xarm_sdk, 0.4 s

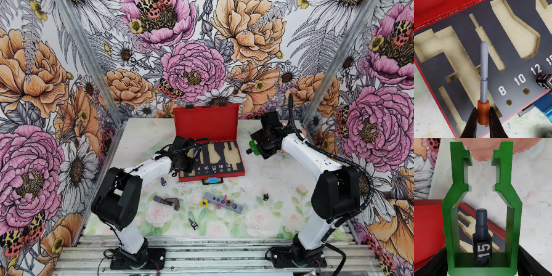R 424 -199 167, 48 8 -87, -75 -48 -46, 76. L 376 125 84, 44 -28 -85, -42 -91 8, 13. Camera -137 54 881, 65 -1 -76, -1 -100 1
right.set_servo_cartesian([423.6, -198.7, 166.9, -152.2, -9.8, -62.2])
right.set_gripper_position(704)
left.set_servo_cartesian([376.0, 125.3, 84.1, 174.7, -30.9, -21.9])
left.set_gripper_position(120)

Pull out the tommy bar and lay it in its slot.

right.set_servo_cartesian([423.6, -198.6, 166.9, -152.2, -9.7, -62.1])
right.set_gripper_position(319)
left.set_servo_cartesian([343.6, 170.0, 72.1, 180.3, -21.3, 5.1])
left.set_gripper_position(0)
